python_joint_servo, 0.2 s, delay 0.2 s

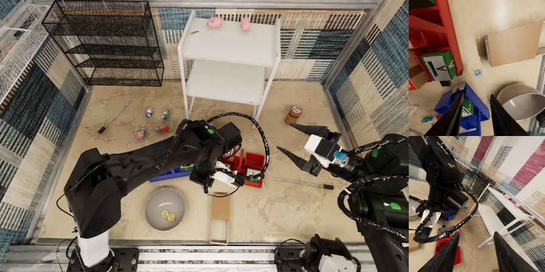R joints -10 43 37 -5 -63 -40, 249 -195 317, 60 80 -10, 72 -48 50, 59. L joints -53 115 95 -70 -1 57, 233 3 96, -1 1 -100, -94 33 1, 42. Camera -2 0 744, 52 1 -86, 0 -100 -1
right.servo_j([-0.169, 0.745, 0.654, -0.088, -1.097, -0.697])
right.gripper.move(0.059)
left.servo_j([-0.924, 2.005, 1.652, -1.218, -0.014, 0.992])
left.gripper.move(0.042)

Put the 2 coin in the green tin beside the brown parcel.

left.servo_j([-0.929, 1.968, 1.516, -1.070, -0.019, 1.071])
left.gripper.move(0.041)
